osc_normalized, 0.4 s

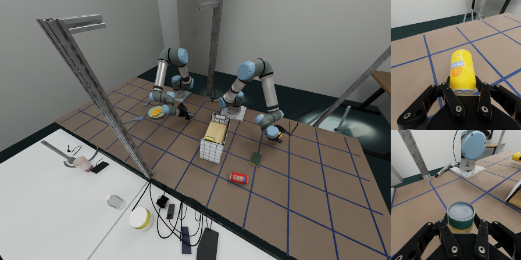R 365 11 88, -68 41 -61, 55 83 -7, 68. L 265 802 63, -64 28 -72, 41 91 0, 67. Camera 1221 500 955, -60 -30 -74, -45 89 1

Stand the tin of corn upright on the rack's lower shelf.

[0.006, 0.005, 0.022, 0.010, -0.012, -0.045, 0.38, 0.000, 0.000, 0.000, 0.000, 0.000, 0.000, 0.40]
